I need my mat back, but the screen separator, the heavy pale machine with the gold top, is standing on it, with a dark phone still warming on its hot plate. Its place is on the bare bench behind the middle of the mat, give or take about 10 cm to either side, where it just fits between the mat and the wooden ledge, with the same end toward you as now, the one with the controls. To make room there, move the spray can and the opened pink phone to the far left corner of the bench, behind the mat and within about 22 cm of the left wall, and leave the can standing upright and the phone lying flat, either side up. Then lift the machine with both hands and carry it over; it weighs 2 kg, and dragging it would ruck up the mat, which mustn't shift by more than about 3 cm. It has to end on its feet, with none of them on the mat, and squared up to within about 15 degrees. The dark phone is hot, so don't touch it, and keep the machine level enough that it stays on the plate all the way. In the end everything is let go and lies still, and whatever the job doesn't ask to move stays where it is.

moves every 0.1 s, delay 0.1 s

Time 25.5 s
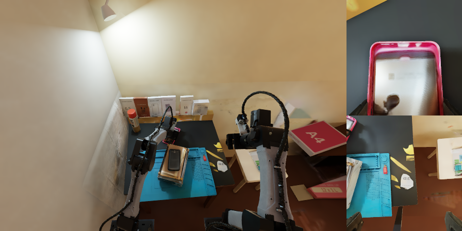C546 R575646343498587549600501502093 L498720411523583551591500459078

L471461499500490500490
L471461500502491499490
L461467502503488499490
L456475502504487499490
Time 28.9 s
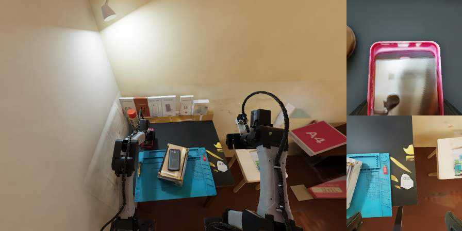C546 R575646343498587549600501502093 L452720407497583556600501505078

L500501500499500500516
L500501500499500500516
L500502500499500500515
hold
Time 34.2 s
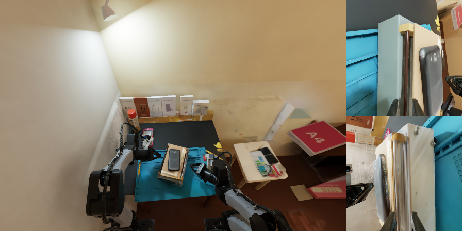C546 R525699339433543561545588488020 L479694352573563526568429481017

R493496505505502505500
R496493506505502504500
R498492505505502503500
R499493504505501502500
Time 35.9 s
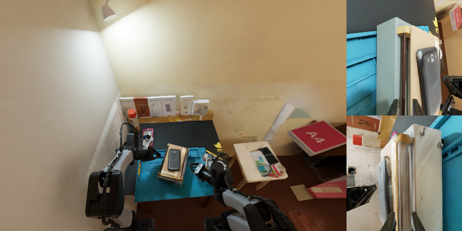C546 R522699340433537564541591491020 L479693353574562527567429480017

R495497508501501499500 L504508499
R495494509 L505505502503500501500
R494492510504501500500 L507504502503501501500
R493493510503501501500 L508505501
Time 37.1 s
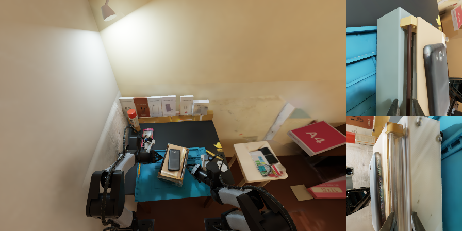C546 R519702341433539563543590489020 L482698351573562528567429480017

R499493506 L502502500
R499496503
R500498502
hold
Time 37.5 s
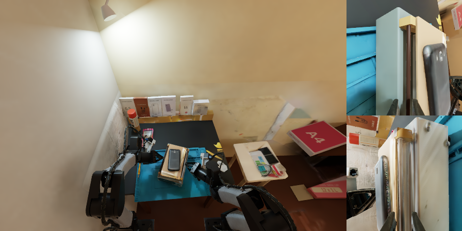C546 R518701342433538564542590491020 L482698351573562528568430479017

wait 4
R499501500 L502501499
R498501501 L503501499
R497501502 L504502499
R495501502 L504503500
R494500502 L504504500
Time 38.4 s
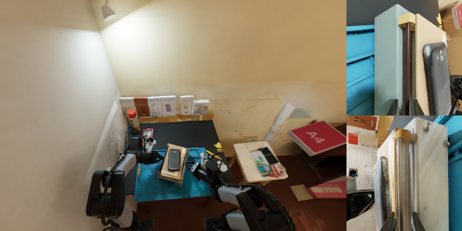C546 R518701343433538564542590490020 L483699351573562528568429479017

R494501502 L503504500
R496499502 L502502501
R498498502 L500501502
R499498501
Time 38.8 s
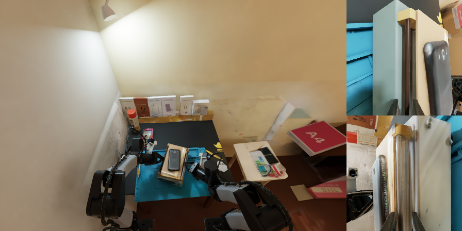C546 R516702343433538563543590491020 L484700350573562528568429479017

hold
hold
hold
hold
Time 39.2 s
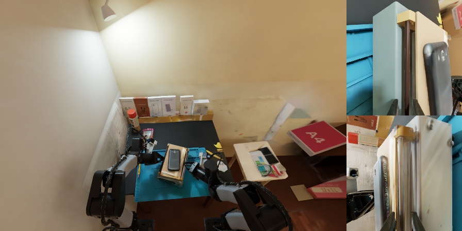C546 R516701343433538564542590491020 L484700351573562528568430479017

hold
hold
hold
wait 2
R500500499500500500481 L500500500501500500483
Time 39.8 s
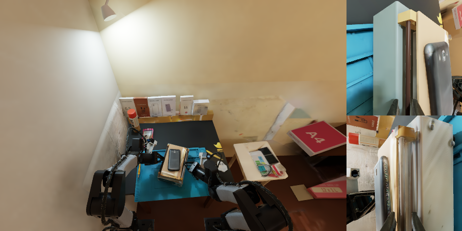C546 R516701344433537564542590491020 L484700351573562528568430479017

R500500499500500500481 L500499500501500500483
R500500499500500500493 L500500500501500501495
R500500499500500500494 L499501500500499502495
R500500499500500500494 L499501501501499502495
R500500499500500500494 L498501501
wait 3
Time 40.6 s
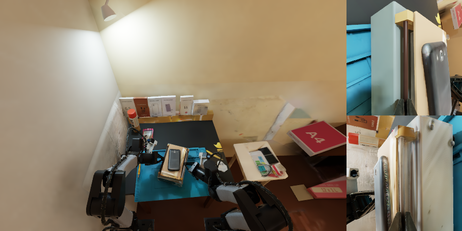C546 R516701344433538564542590491007 L485700351574561528567429479005

hold
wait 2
R500496502 L500496502500500500495
R500492504 L500492504
R500488506 L500488506
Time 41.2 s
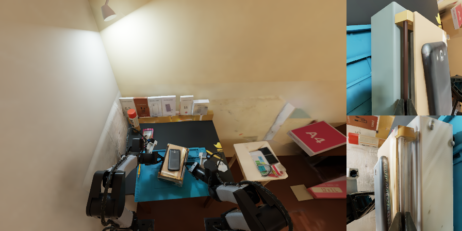C546 R516701344433538564542590491007 L485700351574561528567429478005

R500484508 L500484508
R500485508 L500485508
R499484508 L501485507
R498484507503500503494 L500486507
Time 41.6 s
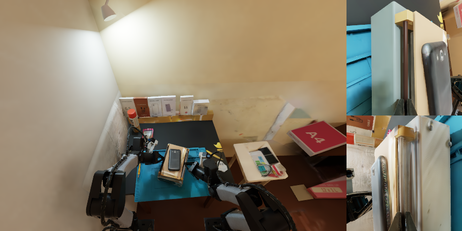C546 R516701344435541563545589489007 L485699351572564528569431479005

R498484507503500503494 L500486507501500497495
R499484508503500503494 L500486507501500497495
R499484508503500503494 L500486506501500497495
R498484507504499504494 L500487507501500497495
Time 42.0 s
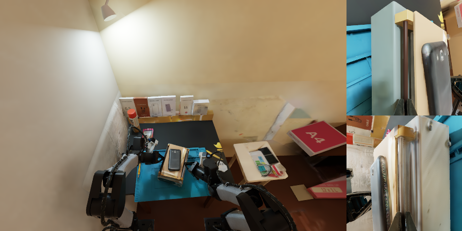C546 R516702344435542563545588488007 L485699351572564527570432479005

R497484507504499504494 L500487506501500496495
R497484507505499504494 L500488506501500496495
R498485507505500503494 L500488506502499496495
R498485506506500503494 L500488505502499496495
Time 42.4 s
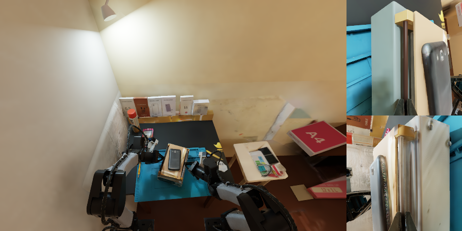C546 R516701344434543562545588487007 L485699351571565526570432479005

R498485506506500503494 L500489505502499496495
R498486506506500503494 L500489505502499496495
R498486506506500503494 L500489505502499496495
R499487506505501502494 L501490505503500496495
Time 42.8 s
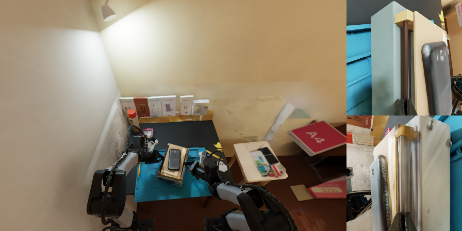C546 R516701344434543561545589487007 L485699351571565526570431480005

R499488506505501502494 L502490506503500497495
R500488506505501502494 L502490506504500497495
R500489506505501502494 L503491506504500497495
R500490506505501501494 L503491506504501497495
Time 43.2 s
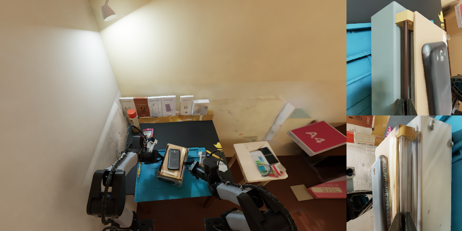C546 R516700344433542561544589487007 L484699351572565526569430481005

R500490506505501501494 L503491506505501498495
R500491505505501501494 L503492506505501498495
R500491505505501501494 L503492505505501498495
R500491504505501500494 L503492505505501499495
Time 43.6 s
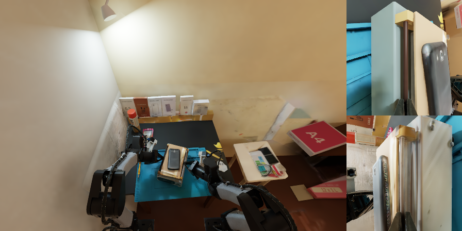C546 R516700344433541561543589487007 L484698351572564526569430482005

R499492504505500500494 L503492505505502499495
R499492504505500500494 L503493505505502499495
R499492503504500500494 L503493504505502499495
R499493503504500501494 L502494504504502499495
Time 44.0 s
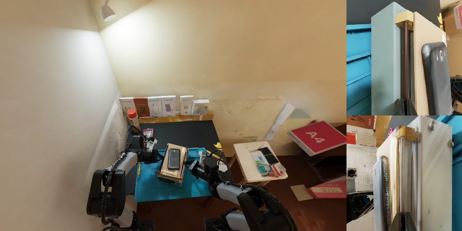C546 R516700344433541562543589487007 L484698351572564526569429482005

R499493502504500501494 L502494503504502499495
R499494502503500501494 L502495502503501500495
R499495501 L502497501
R498496500 L501498500
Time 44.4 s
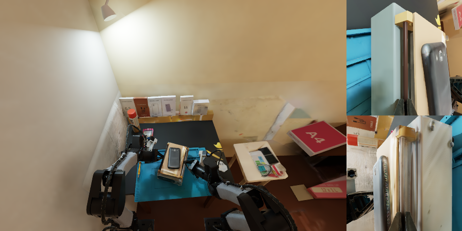C546 R516699345434540563543590488007 L484697352573563527568429480005

R499496500 L501498500
R499497500
R498497500
R499498500
R499498500
R499498500
R499498500
R499498500
R499498500
R498489506499499497494 L500495505497501497495
R498481512496499494494 L499490510495500494495
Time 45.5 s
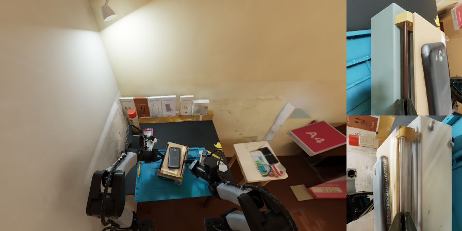C546 R516698345434540564543590489007 L484696352573563528568430480005

R499479526496497494494 L500489521494498493495
R501485535496495494494 L501495529493497493495
R502499526494494496494 L503507520491498495495
R501508527493492497494 L502516518490496496495
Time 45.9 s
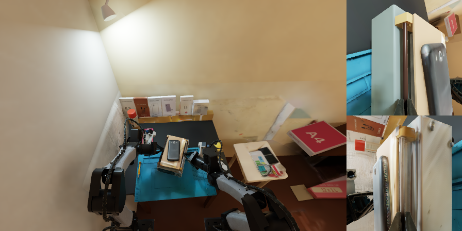C546 R516689355435541564547588491007 L484689361575558532566428479005

R501511528493491498494 L502518518489494497495
R500510532493491499494 L501516522490494498495
R501505538496491499494 L503511529493494498495
R503502541498491499494 L504507531495494498495
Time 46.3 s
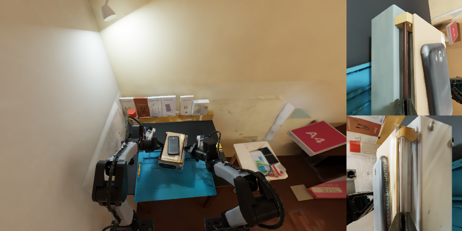C546 R515691364431544557548587490007 L483690369573559534566426487005

R504502539498491499494 L505507530495494498495
R504503539497491499494 L506509530495494498495
R505505539496491499494 L507511529493494498495
R505507536495491499494 L507513527493494498495
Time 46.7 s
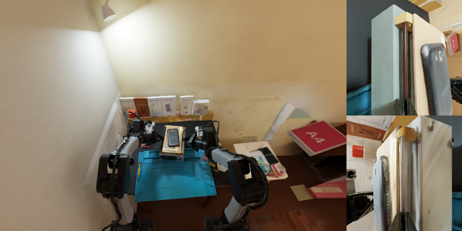C546 R515689378427544553549587495007 L483688381570558541567426490005

R506507537495491500494 L507513527493494498495
R507506537496491500494 L507512528493493498495
R507506536496491500494 L508511527494494498495
R508505537496491500494 L509510529494494498495
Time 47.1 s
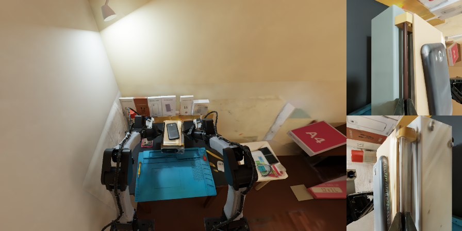C546 R515689392423544546549587499007 L482689392567558546567426496005

R509504538496491500494 L509510530494494498495
R509504531496492500494 L510510524494495498495
R509507523496494500494 L510512518494497498495
R510509517495496500494 L510514513493498498495
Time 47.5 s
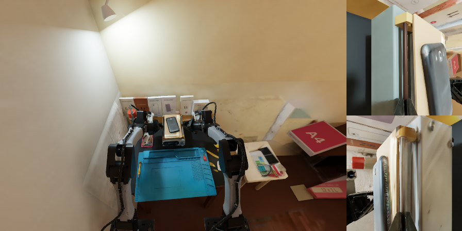C546 R515688406420544541549587503007 L482688403564558551567426500005

R510513516494497500494 L510518514493499498495
R509516517495497501494 L509521515493500499495
R509521510495498501494 L508526508493500499495
R508526503495498501494 L507530502494501499495
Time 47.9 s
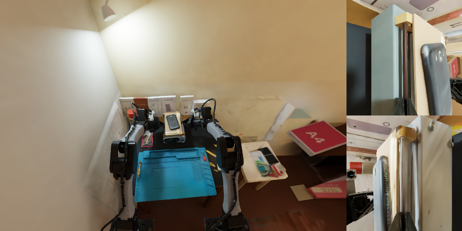C546 R515690412420545540550587504007 L483690409564557552566425502005

R509528498495498501494 L506532496494501499495
R510527497496498501494 L506532495495501499495
R510523497498498502494 L507528495496501499495
R510523496498498502494 L507527494497501499495
